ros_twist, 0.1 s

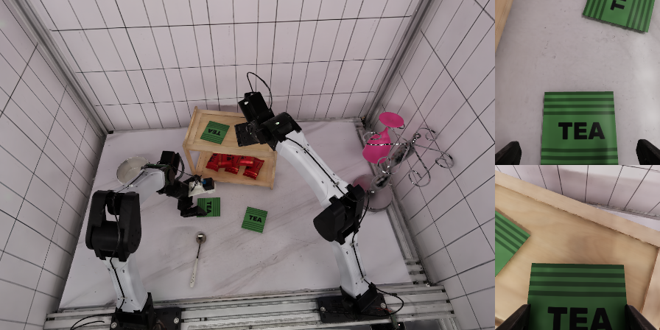R 495 -40 256, 65 13 -75, 20 -98 0, 73. L 365 140 47, -1 -61 -79, -100 1 1, 91. Camera -99 10 948, 56 -3 -83, -7 -100 -1

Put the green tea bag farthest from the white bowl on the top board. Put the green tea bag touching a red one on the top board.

right_twist: {linear: {x: -0.011, y: -0.007, z: -0.100}, angular: {x: -0.08, y: 0.06, z: 0.00}}
right_gripper: {position: 0.065}
left_twist: {linear: {x: -0.008, y: 0.007, z: -0.080}, angular: {x: 0.01, y: 0.03, z: 0.00}}
left_gripper: {position: 0.092}
